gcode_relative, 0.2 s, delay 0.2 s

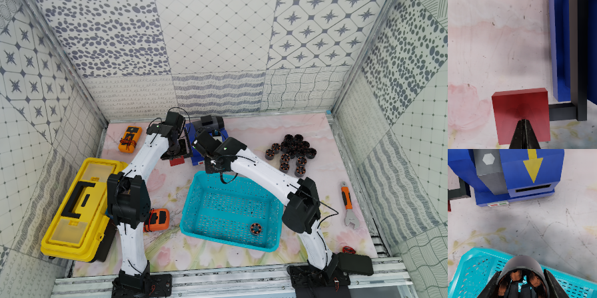R 372 21 176, 44 3 -90, 6 -100 0, 42. L 466 198 114, 29 5 -96, 13 -99 -1, 2. Camera -108 22 995, 56 -2 -83, -6 -100 -1

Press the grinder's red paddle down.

T1 G91 G1 X16.8 Y-10.8 Z-21.6 A-1.4 B1.5 C1.7 S31.3
T2 G91 G1 X0.0 Y0.0 Z0.0 A0.0 B0.0 C0.0 S1.9
